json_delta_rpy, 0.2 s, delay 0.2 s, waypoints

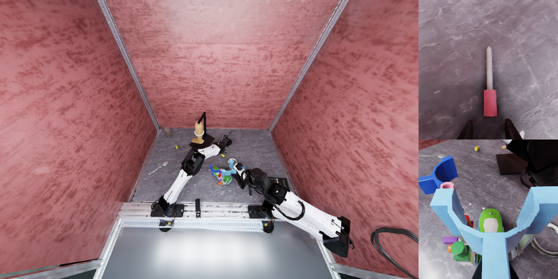R 177 -106 178, 58 64 -51, 75 -66 2, 14. L 488 -75 19, 61 -19 -77, -31 -95 -1, 31. Camera -130 52 873, 64 0 -77, 1 -100 1

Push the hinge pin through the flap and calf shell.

{"right": {"position": {"x": -2.3, "y": 4.1, "z": -0.4}, "rotation": {"roll": -0.3, "pitch": -0.2, "yaw": 1.8}, "grip": 0.00}, "left": {"position": {"x": 14.5, "y": -7.0, "z": 1.9}, "rotation": {"roll": -0.9, "pitch": -0.8, "yaw": -0.1}, "grip": 0.34}}
